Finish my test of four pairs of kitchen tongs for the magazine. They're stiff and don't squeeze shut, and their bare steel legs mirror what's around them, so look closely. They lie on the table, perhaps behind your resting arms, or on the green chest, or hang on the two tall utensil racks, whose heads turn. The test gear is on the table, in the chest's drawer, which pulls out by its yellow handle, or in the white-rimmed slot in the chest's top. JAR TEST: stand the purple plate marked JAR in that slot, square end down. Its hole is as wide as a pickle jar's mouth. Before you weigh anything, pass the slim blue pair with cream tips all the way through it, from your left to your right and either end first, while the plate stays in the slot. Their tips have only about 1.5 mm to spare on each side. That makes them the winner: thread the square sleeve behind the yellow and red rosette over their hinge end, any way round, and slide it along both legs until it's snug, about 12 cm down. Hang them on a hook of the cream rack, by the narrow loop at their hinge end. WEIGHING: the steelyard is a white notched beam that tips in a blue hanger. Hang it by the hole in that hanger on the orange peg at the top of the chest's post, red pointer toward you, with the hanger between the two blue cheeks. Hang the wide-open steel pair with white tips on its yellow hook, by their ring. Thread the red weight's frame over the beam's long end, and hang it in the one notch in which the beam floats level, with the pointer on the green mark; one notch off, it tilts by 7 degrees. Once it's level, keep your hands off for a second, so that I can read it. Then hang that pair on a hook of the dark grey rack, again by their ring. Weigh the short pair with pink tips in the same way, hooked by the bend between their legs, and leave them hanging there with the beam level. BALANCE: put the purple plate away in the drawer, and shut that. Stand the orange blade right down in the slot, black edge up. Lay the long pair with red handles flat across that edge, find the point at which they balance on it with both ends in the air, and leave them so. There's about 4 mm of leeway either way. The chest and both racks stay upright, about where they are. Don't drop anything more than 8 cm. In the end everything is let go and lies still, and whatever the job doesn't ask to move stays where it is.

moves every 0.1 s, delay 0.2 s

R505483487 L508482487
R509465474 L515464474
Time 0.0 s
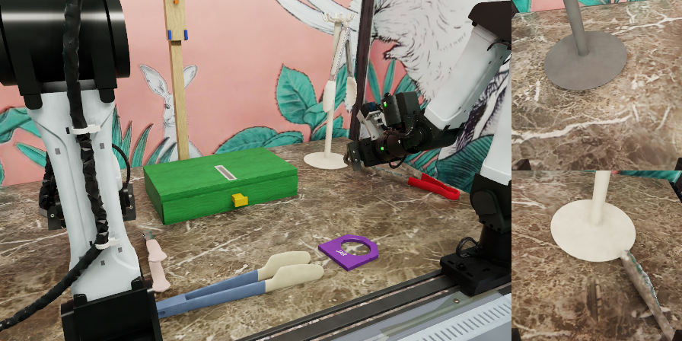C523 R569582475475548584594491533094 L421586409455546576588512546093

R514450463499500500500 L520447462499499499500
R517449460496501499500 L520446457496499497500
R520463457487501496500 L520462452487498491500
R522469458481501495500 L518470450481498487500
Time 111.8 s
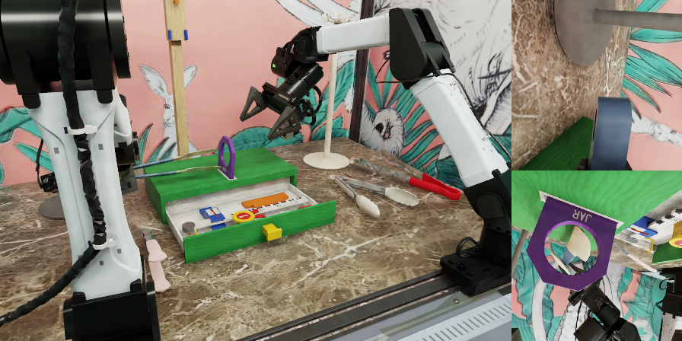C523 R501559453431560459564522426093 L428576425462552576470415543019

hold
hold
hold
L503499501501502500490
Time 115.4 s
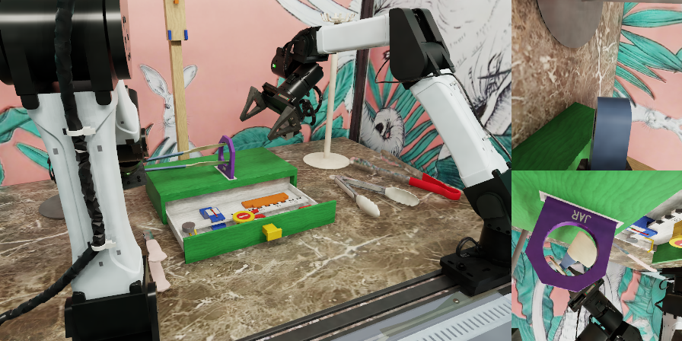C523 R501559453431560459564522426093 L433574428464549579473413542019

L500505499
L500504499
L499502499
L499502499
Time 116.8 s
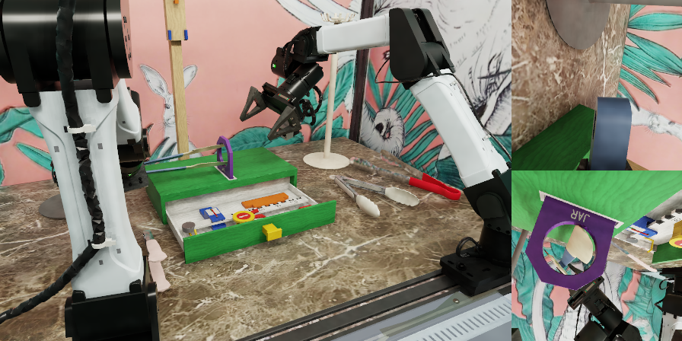C523 R501559453431560459564522426093 L433575428464551578471414543019

L507502504
L507501504
L508502504
L507501504
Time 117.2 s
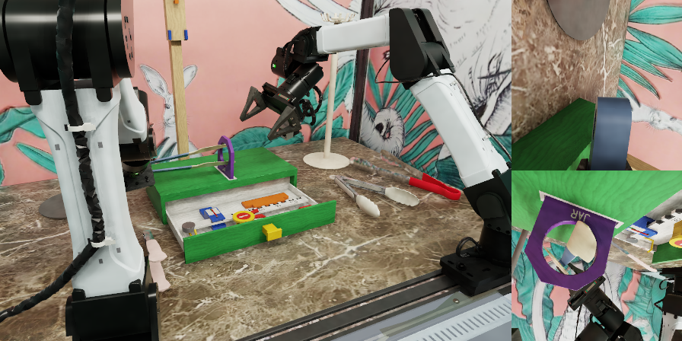C523 R501559453431560459564522426093 L436575430464551578471414543019

L507502504
L507501504
L507502503
L507502503
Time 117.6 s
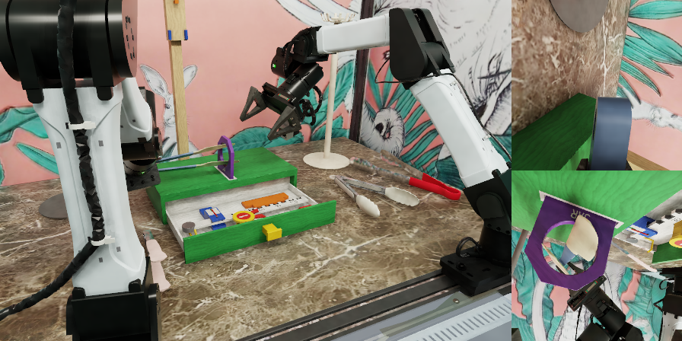C523 R501559453431560459564522426093 L438575431464551578471414543019

L507502504
L507502504
L508502504
L508502503
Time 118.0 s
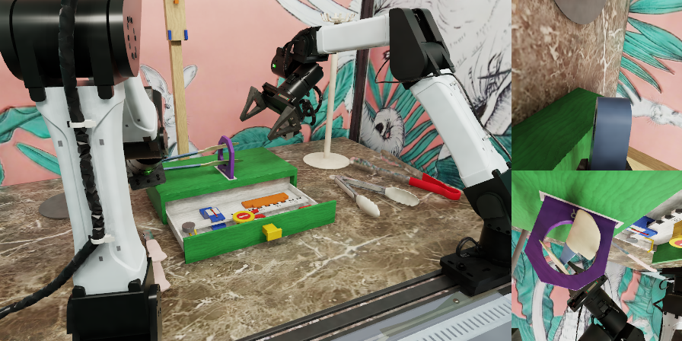C523 R501559453431560459564522426093 L440576433464551578471414542019

L508502503
L508502503
L505502502
L505502501
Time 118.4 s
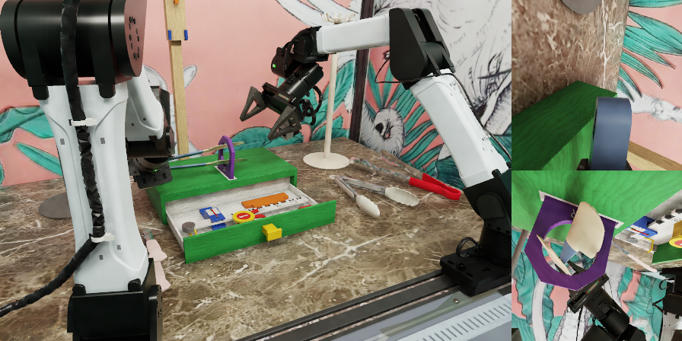C523 R501559453431560459564522426093 L443576434464551578471414542019

L505502502
L508502503
L508502503
L505502501
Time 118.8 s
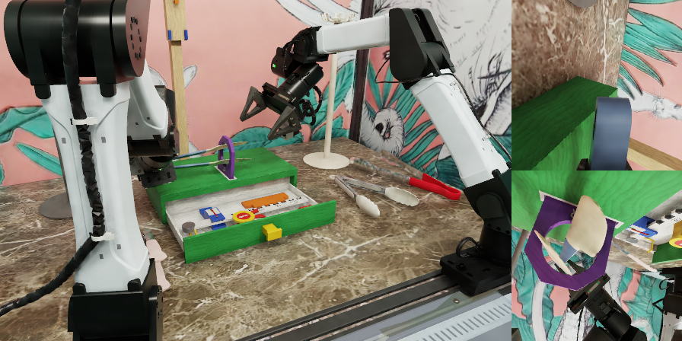C523 R501559453431560459564522426093 L445576435464551578472414543019

L505502501
L506502502
L508502503
L509502503
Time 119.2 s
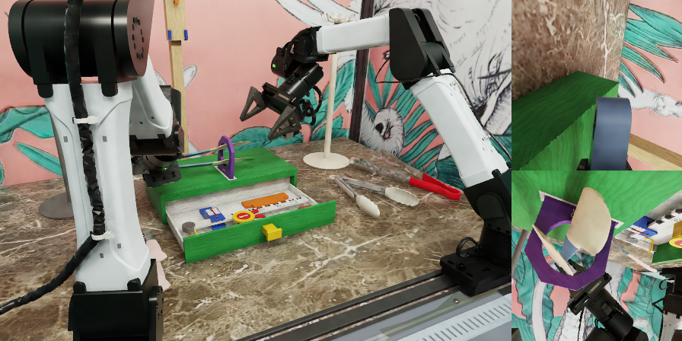C523 R501559453431560459564522426093 L446576436464551578472414543019

L505501501
L506501500
L506501500
L508501501
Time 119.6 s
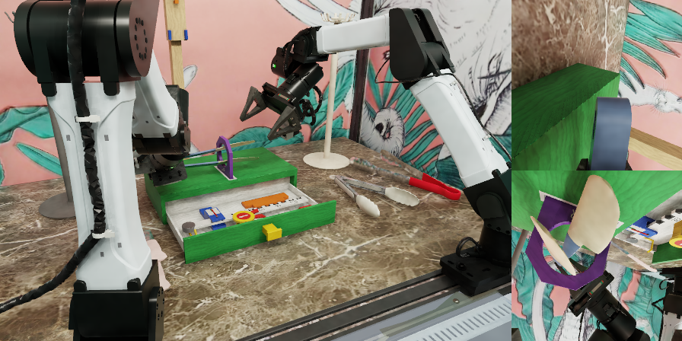C523 R501559453431560459564522426093 L449576438464551578472414543019

L509501502
L506501501
L503501500
hold
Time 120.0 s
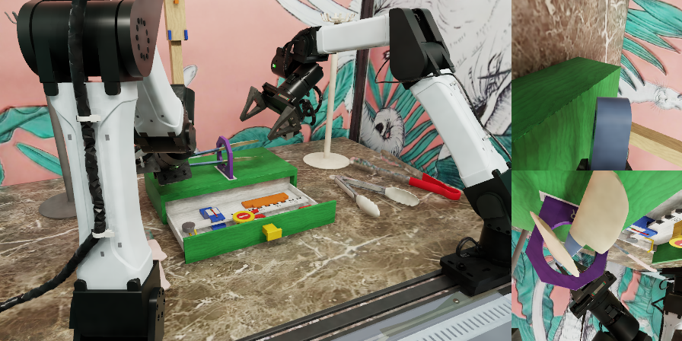C523 R501559453431560459564522426093 L451575438464551578472414543019

L500502499
hold
L500502499
hold
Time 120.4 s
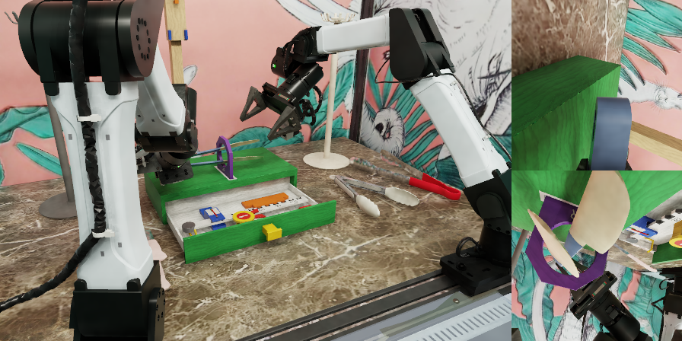C523 R501559453431560459564522426093 L452575438464551578472414543019

hold
hold
R501504497507496500485 L503501500
R502508495513491500485 L505501500
R503512493519488500491 L504501500
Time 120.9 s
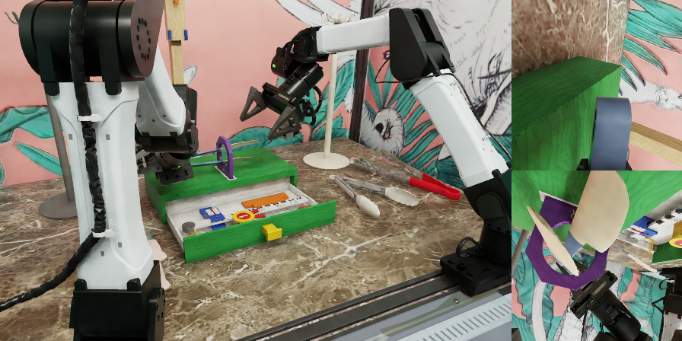C523 R501559453431560459564522426090 L452576438463551578471414543019

R502511491523485500500
R502509490526483500500
R502503493528483502500
R503500495529483502500
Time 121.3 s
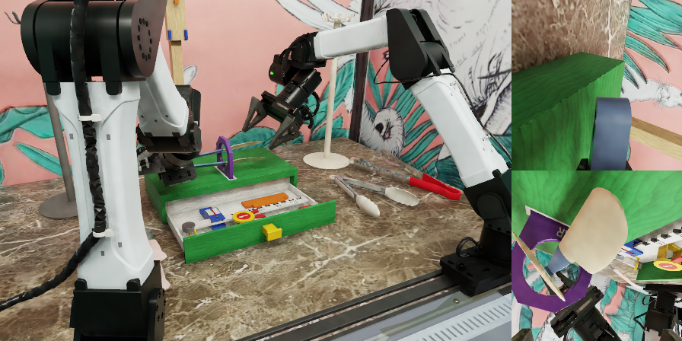C523 R502565451437566459571528436078 L453576438464551578472414543019

R503499497529483502500
R502500499529482502500
R502501499528482501500
R502502499528482501500
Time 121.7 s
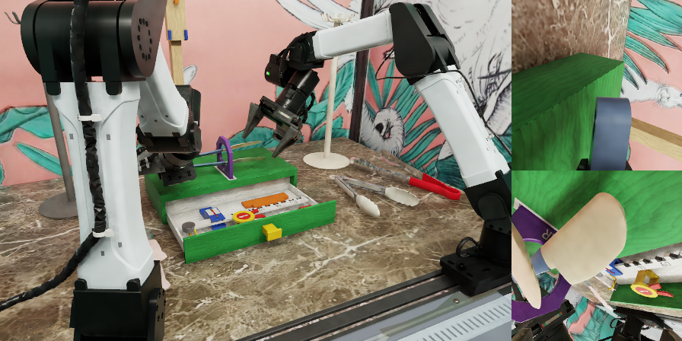C523 R503568448443575465580540456078 L453576438463551578472414543019

R502501499528482501500
R501499500528481501500
R500497502529481501500
R500497504528481500500
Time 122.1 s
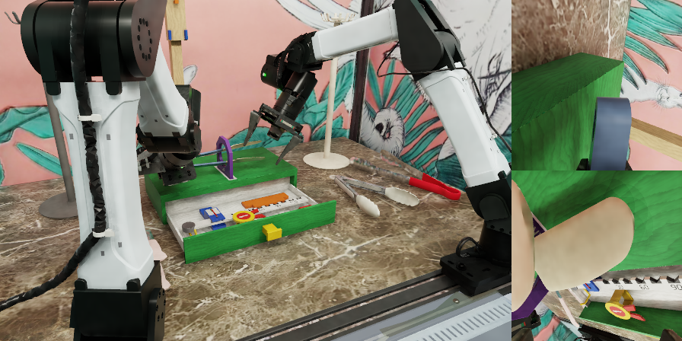C523 R504572446450582472587546480078 L453576438463551578472414543019

R500497504528482499500
R500496504528482499500
R500496504528482499500
R499494505528481499500
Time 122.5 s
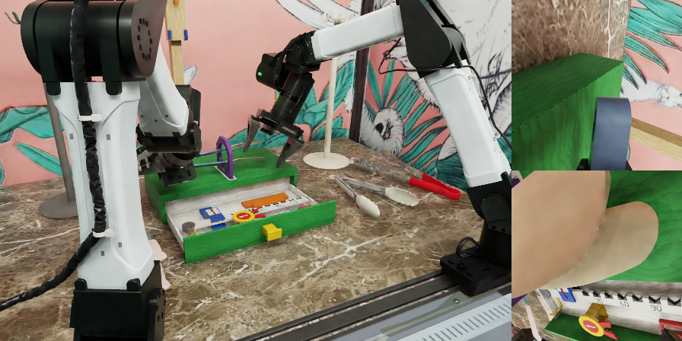C523 R504574445456588482589546506078 L453576438463551578472414543019

R498493506528481499500
R497493507528481499500
R498492507527482498500
R497491507527482498500
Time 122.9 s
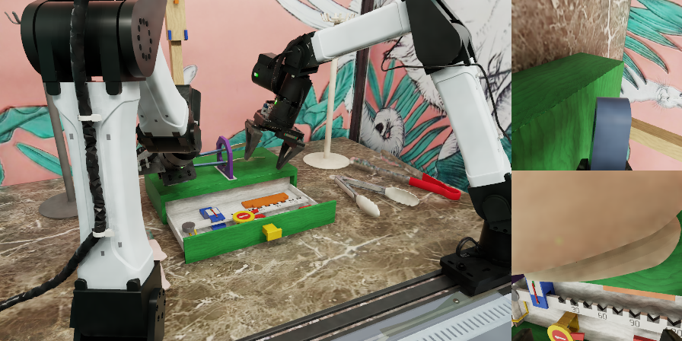C523 R505576444461592494587539532078 L453576438463551578472414543019

R496489508527482498500
R496489508527482498500
R496488508527482497500
R496487508527482497500
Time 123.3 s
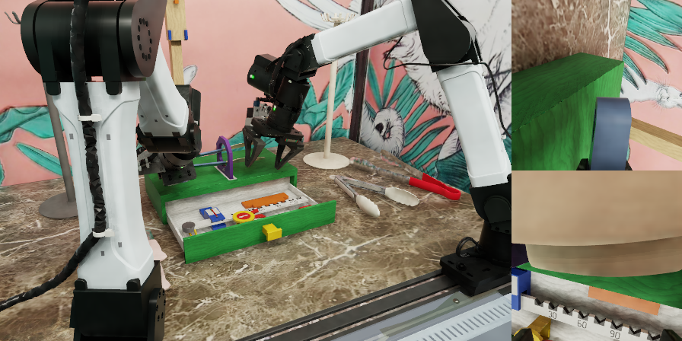C523 R505577443466594505580526554078 L453576438463551578472414543019

R495486508527482497500
R494485509527483497500
R494484509527483496500
R494484509527483496500
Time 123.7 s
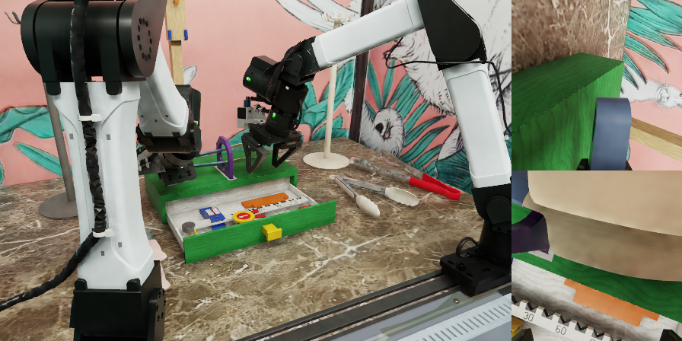C523 R504578443469593518569509572078 L453576438463551578471414543019

R494483509527483496500
R494482509527483496500
R493481510527484496500
R492479510527484496500
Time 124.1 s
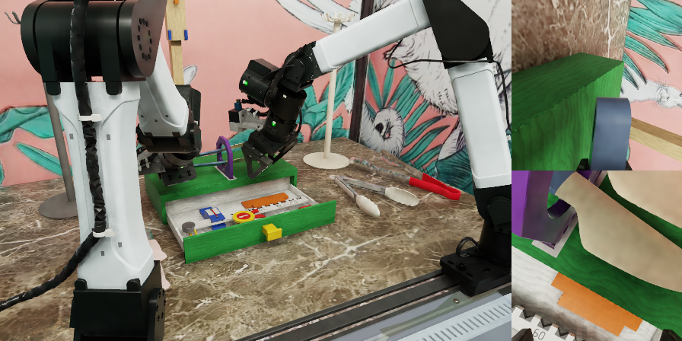C523 R504578442471591531555489583078 L453576438463551578471414543019

R492479509527484496500
R492478509527484495500
R492477509527484495500
R491476510527485495500
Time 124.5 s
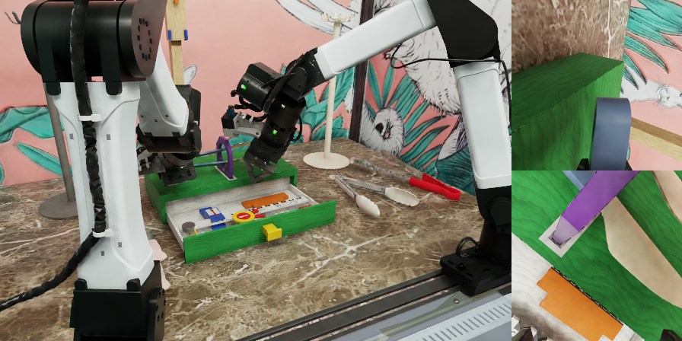C523 R503578442472586543537468587078 L453576438463551578471414543019

R491475510527485495500
R490474510527485495500
R490473510527486495500
R490471510527486495500
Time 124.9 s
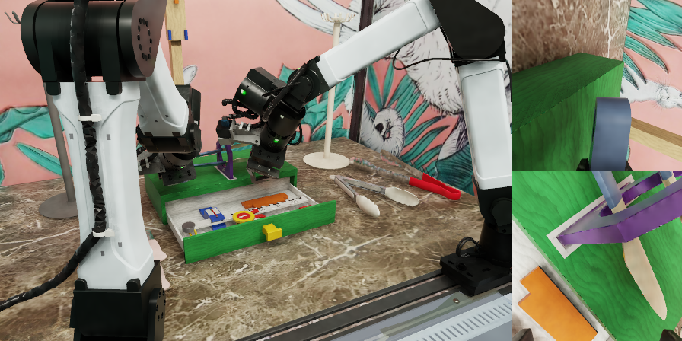C523 R502577443471578555518448584078 L453576438463551578471414543019

R490470509527486495500
R490469508527486494500
R489468507527487494500
R489467506526487494500
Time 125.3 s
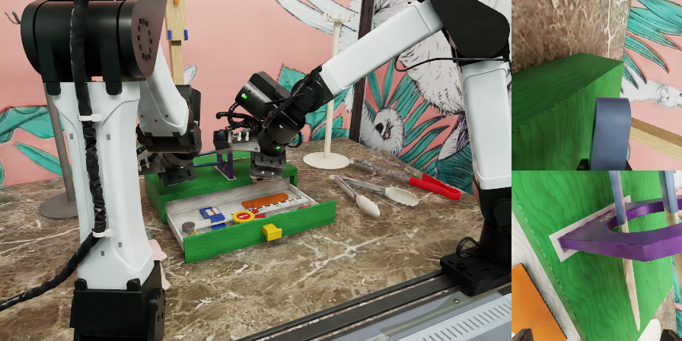C523 R500576444468569565497431572078 L453576438463551578471414543019

R490467506526488494500
R493470506520492498500
R494472505515496501500
R495474504510499504500
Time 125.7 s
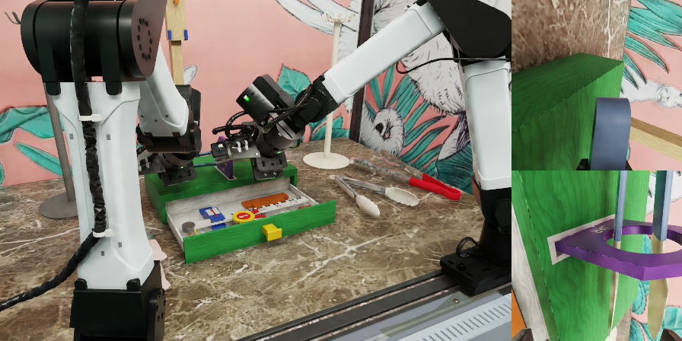C523 R498574444465560572479420556078 L453576438463551578471414543019

R496476503507500506500
R497478502506501506500
R498479501505501506500
R498483501504501505500
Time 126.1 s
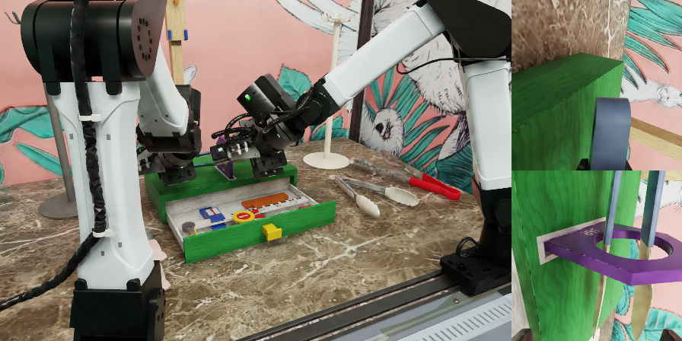C523 R497572445464556575475417549078 L453576438463551578471414543019

R499490501502501504500
R500497501
R501502500
R501502500
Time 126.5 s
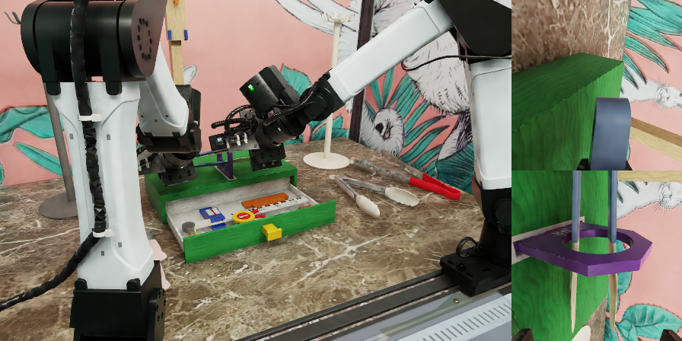C523 R497567445461550577480414546078 L453576438463551578471414543019

R501502500
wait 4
R495507510499500499500
R491512518498500499500
R489512518
R487515521498499499500
R487514519498498499500
